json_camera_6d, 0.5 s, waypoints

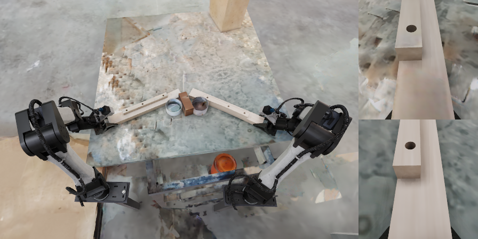R 375 7 940, -69 -12 72, 47 -82 32, 45. L -312 6 932, 71 -8 70, 41 85 -32, 45. Camera 850, 1 -47 -88
{"right": {"position": [0.375, 0.007, 0.940], "rotation": [-0.551, -0.556, -0.622, 0.472, -0.823, 0.317], "gripper": 0.045}, "left": {"position": [-0.312, 0.006, 0.932], "rotation": [0.575, -0.520, -0.632, 0.414, 0.851, -0.324], "gripper": 0.045}}

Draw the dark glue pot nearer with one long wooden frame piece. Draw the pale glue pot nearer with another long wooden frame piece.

{"right": {"position": [0.359, 0.030, 0.922], "rotation": [-0.452, -0.643, -0.619, 0.495, -0.758, 0.426], "gripper": 0.024}, "left": {"position": [-0.294, 0.031, 0.915], "rotation": [0.493, -0.596, -0.635, 0.417, 0.802, -0.429], "gripper": 0.023}}
